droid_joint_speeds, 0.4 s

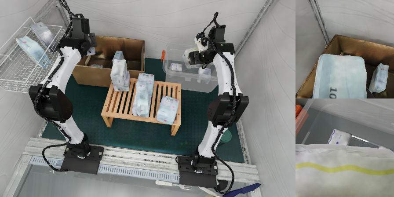R joints 2 113 121 -60 -13 -13, 500 -239 275, 58 24 -77, 35 -94 -3, 75. L joints -1 98 101 -35 -22 -9, 496 349 344, 80 35 -49, 37 -93 -6, 49. Camera -167 -34 879, 53 3 -85, 11 -99 3

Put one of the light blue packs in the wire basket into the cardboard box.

[0.01, 0.42, 0.05, 0.05, 0.25, 0.25, 0.30, 0.15, 0.74, 0.46, 0.03, 0.30, 0.16, 0.59]
